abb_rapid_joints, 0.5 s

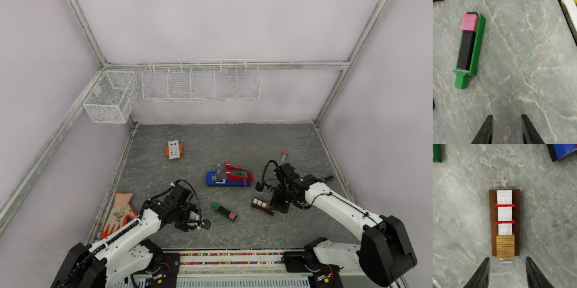R joints 24 73 45 -49 -9 -39, 208 -183 66, 13 23 -97, 90 -44 2, 41. L joints -33 58 27 -35 21 76, 149 136 53, 12 -50 -86, -90 32 -31, 30. Camera -118 54 881, 63 0 -78, -1 -100 -1
T_ROB_R: MoveAbsJ [23.9,73.0,44.6,-49.3,-8.6,-39.4], vmax, fine, tool0;
T_ROB_R: g_MoveTo 40.9;
T_ROB_L: MoveAbsJ [-32.7,57.9,27.3,-35.2,20.7,76.3], vmax, fine, tool0;
T_ROB_L: g_MoveTo 30.5;

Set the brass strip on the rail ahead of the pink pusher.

T_ROB_R: MoveAbsJ [23.9,73.2,44.6,-49.7,-8.7,-39.3], vmax, fine, tool0;
T_ROB_R: g_MoveTo 42.1;
T_ROB_L: g_MoveTo 32.3;
